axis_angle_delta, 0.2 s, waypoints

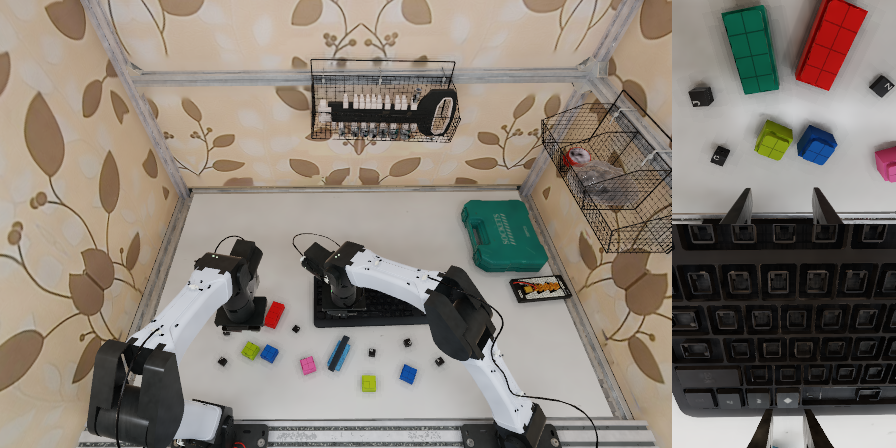R 290 43 39, 5 -1 -100, 2 -100 1, 18. L 218 262 103, -2 0 -100, -1 -100 0, 36. Camera -123 52 905, 63 1 -78, 0 -100 -1

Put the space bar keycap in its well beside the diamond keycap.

right position: 0.0 0.1 0.1; rotation: -0.58 -0.81 -0.12 0.2; gripper: 1.8
left position: -0.1 0.1 0.0; rotation: -0.23 -0.89 0.38 0.7; gripper: 3.6
